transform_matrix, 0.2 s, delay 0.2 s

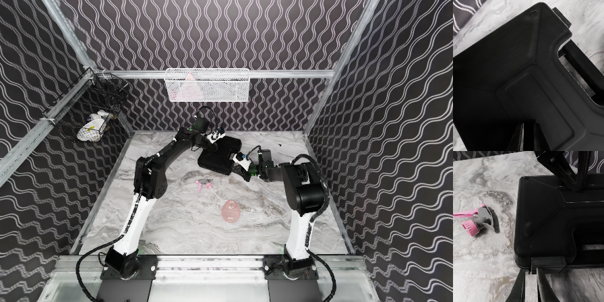R 419 -104 54, 32 84 -45, 93 -36 -2, 12. L 542 0 80, 35 -46 -82, -82 -57 -3, 12. Camera -56 -62 799, 63 0 -78, 0 -100 0
right matrix: 0.182 0.931 0.316 0.419 0.410 -0.364 0.836 -0.104 0.894 -0.023 -0.448 0.054; gripper: 0.012
left matrix: 0.451 -0.820 0.351 0.542 -0.681 -0.571 -0.459 0.000 0.577 -0.032 -0.816 0.080; gripper: 0.012

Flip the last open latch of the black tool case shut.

right matrix: 0.102 0.934 0.343 0.432 0.378 -0.355 0.855 -0.091 0.920 0.042 -0.389 0.075
left matrix: 0.496 -0.820 0.287 0.530 -0.703 -0.573 -0.422 0.006 0.510 0.008 -0.860 0.053
